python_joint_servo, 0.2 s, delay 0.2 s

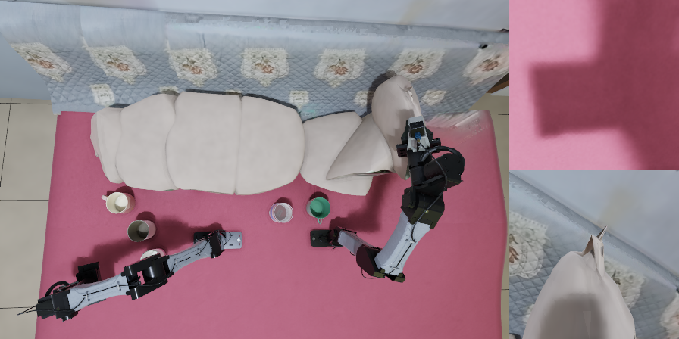R joints -13 79 115 -48 -7 -37, 363 -317 502, 97 -10 -22, 4 -82 57, 27. L joints 108 129 118 -75 6 5, -122 688 87, 8 8 -99, 97 22 10, 92. Camera 117 200 1220, 15 -9 -98, -1 -100 9
right.servo_j([-0.229, 1.378, 2.000, -0.845, -0.122, -0.653])
right.gripper.move(0.027)
left.servo_j([1.879, 2.260, 2.056, -1.311, 0.100, 0.085])
left.gripper.move(0.092)

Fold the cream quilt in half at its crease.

right.servo_j([0.081, 1.369, 1.938, -0.765, 0.280, -0.848])
right.gripper.move(0.000)
left.servo_j([1.879, 2.261, 2.057, -1.312, 0.100, 0.085])
